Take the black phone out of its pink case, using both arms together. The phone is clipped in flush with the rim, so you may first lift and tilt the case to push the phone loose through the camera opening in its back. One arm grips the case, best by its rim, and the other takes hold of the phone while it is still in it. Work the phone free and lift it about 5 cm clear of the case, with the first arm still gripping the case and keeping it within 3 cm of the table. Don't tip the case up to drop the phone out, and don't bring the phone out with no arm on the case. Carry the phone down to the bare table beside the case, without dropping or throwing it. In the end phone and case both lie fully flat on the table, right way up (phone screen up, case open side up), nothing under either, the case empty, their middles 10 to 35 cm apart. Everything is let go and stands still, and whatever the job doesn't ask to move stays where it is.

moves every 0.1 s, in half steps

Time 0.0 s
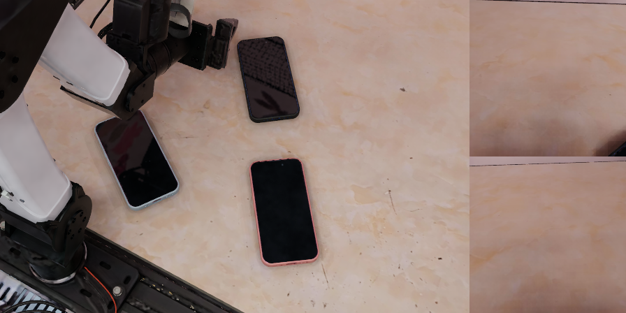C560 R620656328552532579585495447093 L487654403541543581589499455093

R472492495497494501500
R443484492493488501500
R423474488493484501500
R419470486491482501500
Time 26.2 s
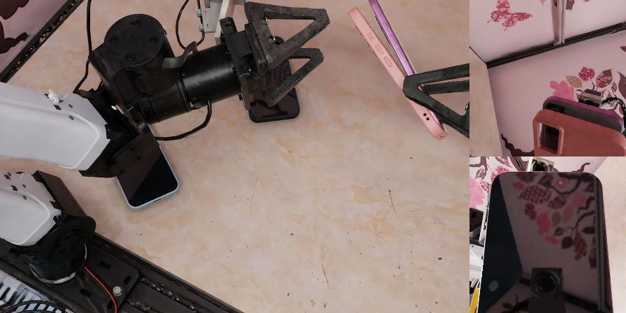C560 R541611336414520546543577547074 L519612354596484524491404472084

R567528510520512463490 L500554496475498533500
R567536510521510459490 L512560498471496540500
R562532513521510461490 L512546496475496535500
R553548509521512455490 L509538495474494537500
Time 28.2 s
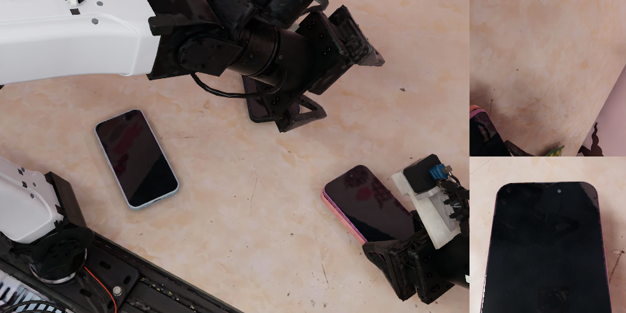C560 R543664318452567557580506560074 L531627351571568517563427526084

R526550537521516485490 L493556480466492551500
R526518543522516489490 L485560479463492552505
R525492545523516492490 L479560476463492554505
R526486537516518492490 L477560471463492554500
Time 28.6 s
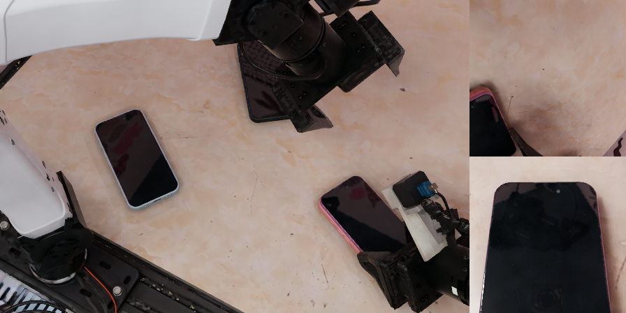C560 R543670319454566559580502560074 L535632352556583509575446537089

R526484532514516493490 L477558467462492556500
R524484531514516493490 L476558464459492557500
R524484531514514493490 L472556463459492557500
R522484531513514495490 L469556461459492557500
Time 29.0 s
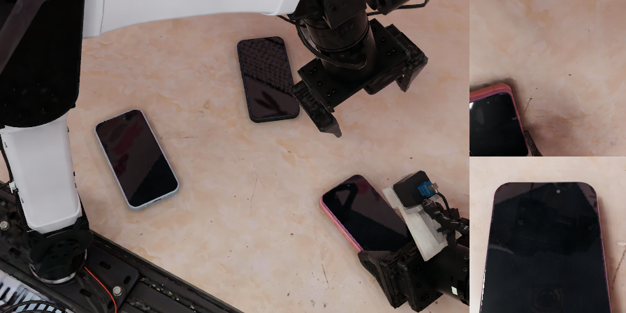C560 R544670320455566560580501559074 L539638351537593498583468546089

R523484529513514495490 L466554456459492557500
R523484529513514495490 L468558448462494551500
R523484529511514494490 L470560442466494545500
R523484529511514494490 L470564436474494537500
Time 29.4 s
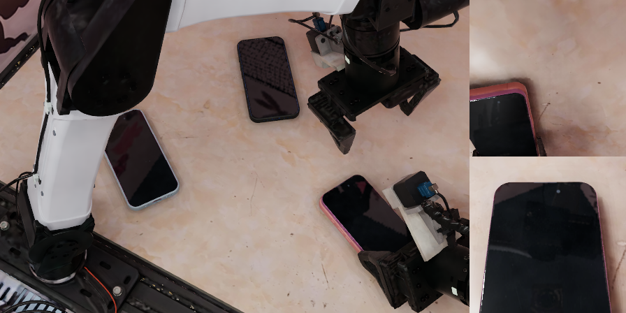C560 R544670320455566560580501559074 L542646348522597487586487550089

R522484531511514494490 L476558438480496528500
R522484531511514494490 L476546447485496522500
R522484531511514494490 L477546456486494518500
R522484531513514495490 L474550463489494517500
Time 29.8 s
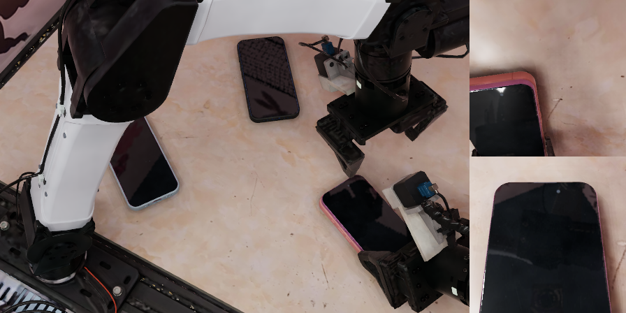C560 R544670320455566560581501559074 L544651343520597485586490550089

R522484531513514495490 L473552467488494519500
R521484528511514494490 L471544471488496519500
R520486525510512496490 L469540476489496517500
R518486525510512496490 L464540477489496517500
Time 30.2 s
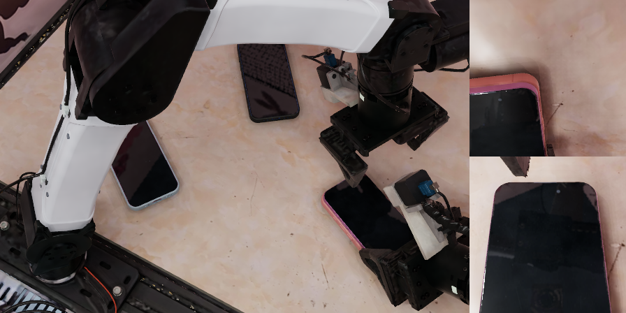C560 R544670320456566561581500558074 L545654342520597485586490551089

R518486525510512496490 L462540476488496519500
R519486523509512495490 L464538477488498519500
R519486523509512495490 L465540475488498519500
R517486522509512495490 L463542474488498519500
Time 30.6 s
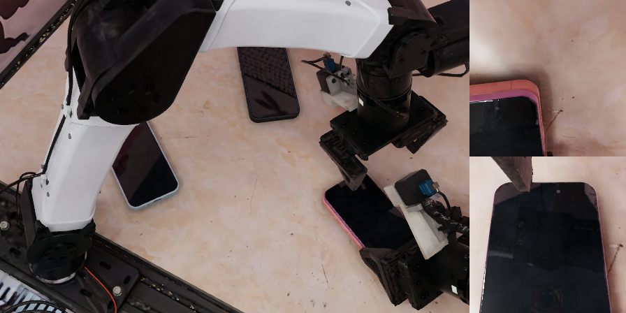C560 R544670321456565562581500558074 L545656342520597485586490551089

R517486522508510497490 L461538475490498520500
R517486522508510497490 L461532475490498520500
R515486521508510497490 L460528477490498520500
R515486521508510497490 L460526477490496520500
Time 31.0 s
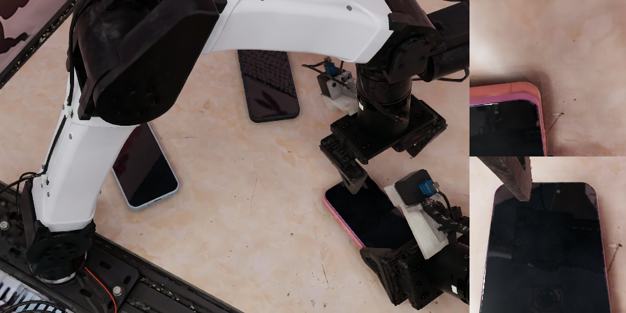C560 R544670321457566562581499558074 L546657342520597485586490551089

R515486521508510497490 L457526478490496520500
R515486521508510497490 L457528478489498521500
R517486522508510497490 L457526478489498521500
R517486522508510497490 L457526478490498520500
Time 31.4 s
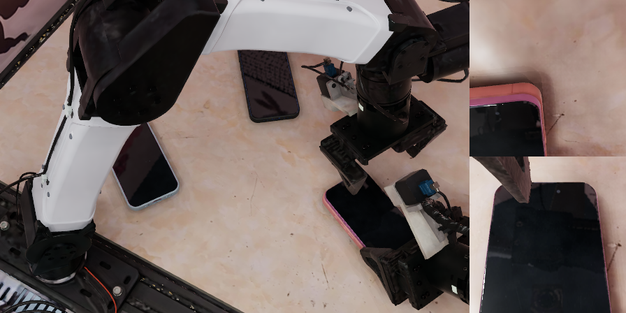C560 R544670321457566562582499558074 L546657342520597485586490551089

R513486521508510497490 L457524478490498520500
R511486520508508497490 L457524478490498520500
R511486520508508497490 L457524478490498520500
R513486521510508498490 L457524478490498520500
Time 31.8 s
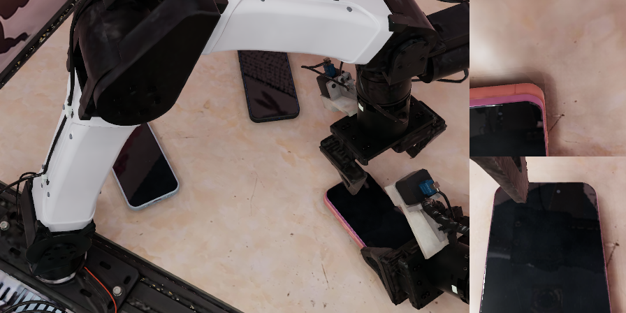C560 R545670321457566562582499557074 L546658342520597485586490551089

R511486520508508497490 L457524478490498520500
R511486520508508497490 L457524478490498520500
R511486520507508499490 L457524478490498520500
R511486520507508499490 L463520480491498518500
R511486520507508499490 L470512483492498514500
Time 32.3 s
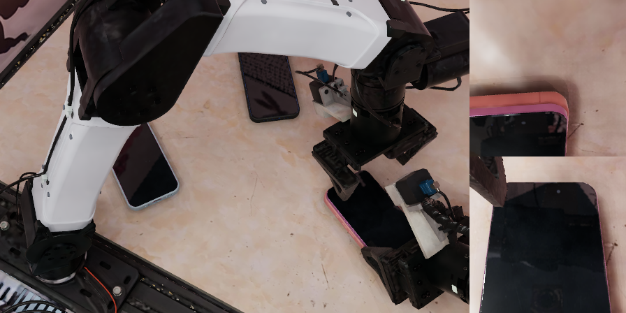C560 R545670321458566562582498557074 L543660340516597483586495551089

R511486520507508499490 L480508490494498510500
R511486520507508499490 L486506492494500508500
R509486519507508499490 L488506493495500507500
R509486519507508499490 L489504495496500505500
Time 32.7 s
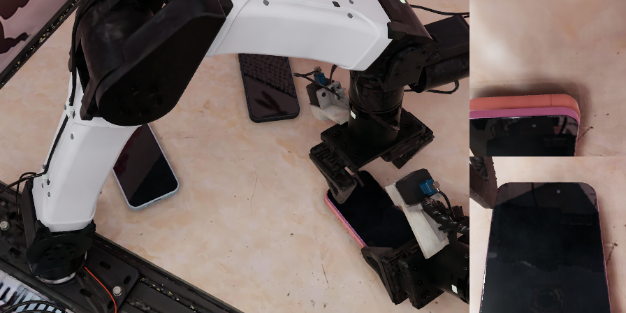C560 R545670321458566562582498557074 L542660339514597481586497552089

R509486519507508499490 L491502496
R511486520507508499490 L491502496
R511486520507508499490 L491502496
R509486519507506499490 L491502496
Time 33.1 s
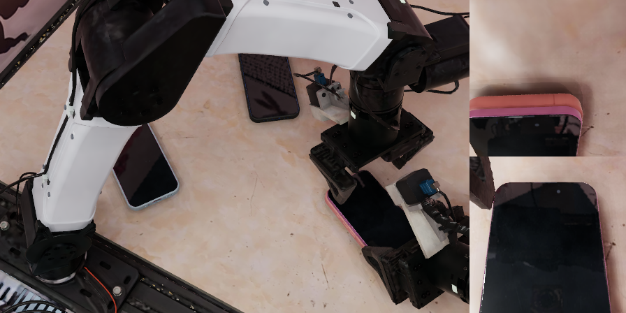C560 R545670321458566563582498557074 L542660339514597481586498552089

R508486518507506499490 L491502496
R506486518507506499490 L490502498
R507486516507506499490 L492502499
R508486516507506499490 L494500498
R508486518508506501490 L496500498
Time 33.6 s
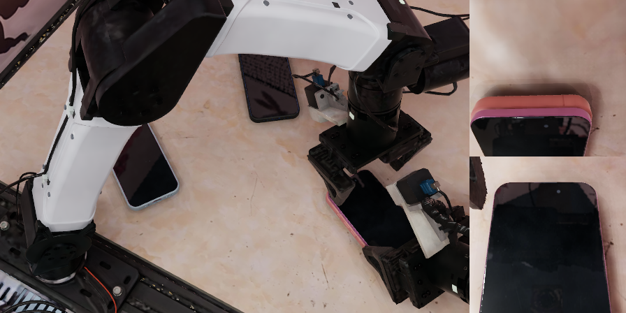C560 R545670321459566563583498556074 L541661339513597480586499552089

R506486518508506501490 L496500498
R507486516506504500490
R505488513506504500490
R505490513504504500490
R505490513504504500490
R504490512504504500490
R505490513504504500490
R505490513504504500490
R505490513504504500490
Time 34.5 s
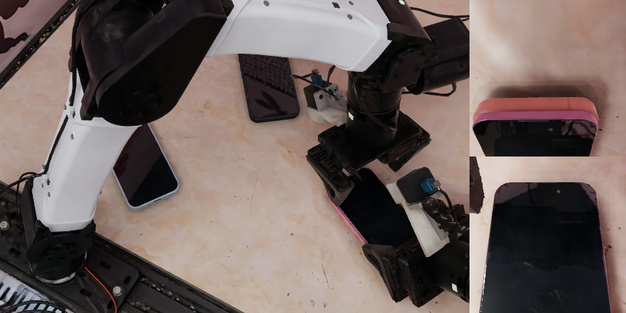C560 R545670322459565564583497556074 L541661339513597480586500552089

R505490513504504500490
R505490513504504500490
R504490512504504500490
R504490512504504500490
R504490512
R502490510
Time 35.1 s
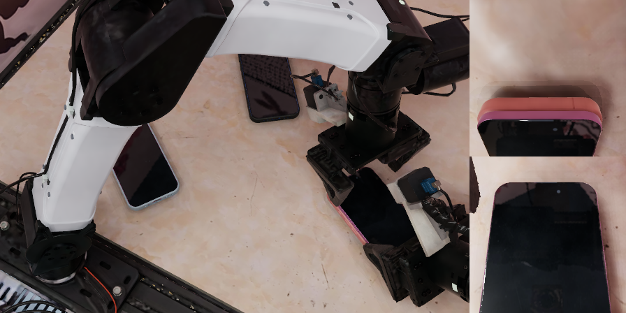C560 R546670322460565564583497556074 L540661339512597480586500552089

R502490510
R502490510 L498504504
R504490510 L496508505500498500500
R504490512 L498510506
R502490512 L501510507
R500490511 L507506509
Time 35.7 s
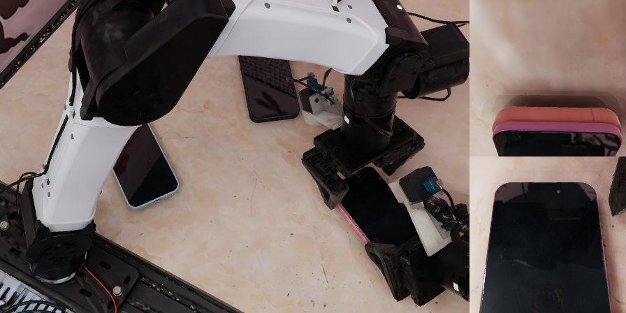C560 R546670322460565564583497555074 L539662338510597479586502552089

R500490511 L507504509
R500490511 L509502510
R501490509 L509500510
R500490511 L511498511
R500490511 L509498510
R500490511 L510500508
R501490509 L510500508
R500490511 L510498508
R499490508 L510498508
R499490508 L510498508
R499492508 L510498508
R499492508 L510498508
